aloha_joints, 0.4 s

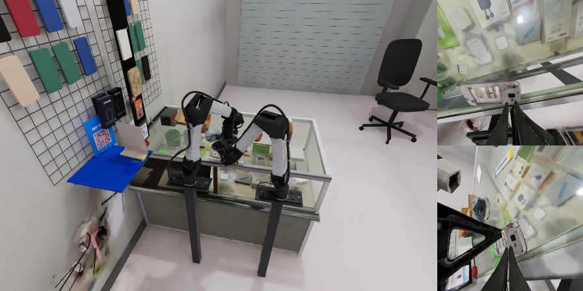R joints 72 100 39 10 42 111, 218 84 34, 77 25 -58, -43 -47 -77, 0. L joints -31 100 67 -60 0 -13, 254 83 49, -2 3 -100, -30 -95 -3, 7. Camera -804 -96 845, 80 17 -58, 21 -98 0
[-0.534, 1.737, 1.166, -1.041, -0.008, -0.223, 0.08, 1.260, 1.744, 0.683, 0.168, 0.727, 1.929, 0.00]

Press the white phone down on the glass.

[-0.542, 1.746, 1.168, -1.031, 0.004, -0.235, 0.07, 1.262, 1.750, 0.716, 0.162, 0.753, 1.934, 0.00]
